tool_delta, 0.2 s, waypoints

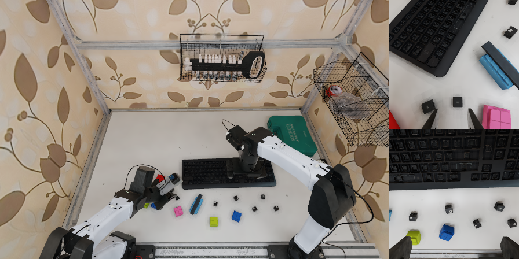R 183 772 382, 0 100 -1, 100 0 0, 94. L -100 839 341, 59 73 35, 50 1 -87, 30. Camera 905, -1 78 63, 100 1 0

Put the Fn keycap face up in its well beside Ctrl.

R500500500500500500500 L496505497497496498501
